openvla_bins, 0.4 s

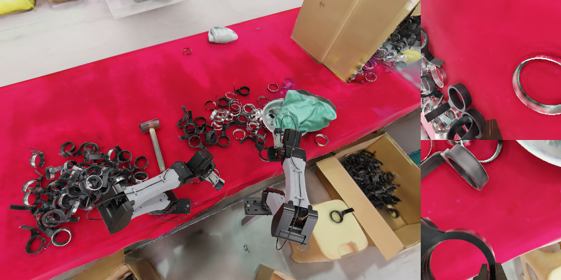R 305 64 946, 1 4 100, 100 -4 -1, 8. L 11 128 943, 48 1 88, -59 74 31, 0. Camera 978, 0 -48 -88

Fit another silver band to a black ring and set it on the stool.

170 148 127 127 145 161 0 126 129 126 128 128 127 0
